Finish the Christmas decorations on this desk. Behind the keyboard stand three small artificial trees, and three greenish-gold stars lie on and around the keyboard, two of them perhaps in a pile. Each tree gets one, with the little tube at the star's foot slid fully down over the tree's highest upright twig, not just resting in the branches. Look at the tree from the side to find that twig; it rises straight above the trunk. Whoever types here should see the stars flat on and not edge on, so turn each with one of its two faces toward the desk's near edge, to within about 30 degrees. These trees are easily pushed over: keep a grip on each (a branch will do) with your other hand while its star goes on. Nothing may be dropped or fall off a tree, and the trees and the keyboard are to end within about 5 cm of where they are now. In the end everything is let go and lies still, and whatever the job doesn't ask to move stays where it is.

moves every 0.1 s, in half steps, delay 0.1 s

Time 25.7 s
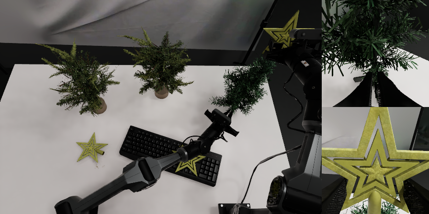C563 R598628373499534594600499501068 L580719357564515575576500435006

R496524502
R496526500
R496528500
R496528502
R498524501
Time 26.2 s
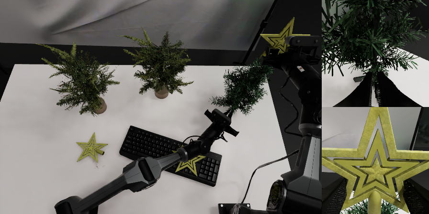C563 R597634373499535594600499501068 L580719357564515575576500435006

R498514501
R498514501
R498516501
R498520501
R501522502
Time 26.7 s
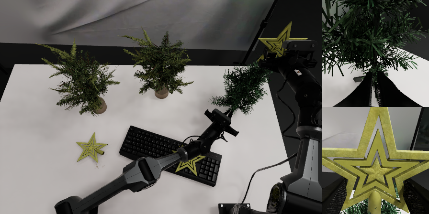C563 R597637373499534594600499502068 L580719357564515575576500435006

R499520503
R499520503
R499520503
R499520503
R499520503
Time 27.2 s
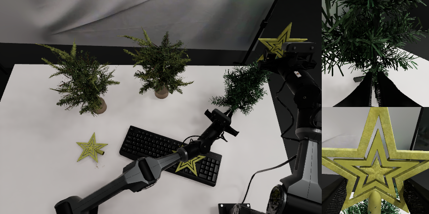C563 R597637373499532595600499501068 L580719357564515575576500435006

R499520503
R499518503
R499518503
R499516503
R499516503
R499516503
R499516503
R499514503
R499514503
R498512501
R498512501
R498504501
R500494500500500500490
R500494500
R501494502
R500496500500500500533
R500494500500500500533
R500494500500500500527
R501468497508502499508
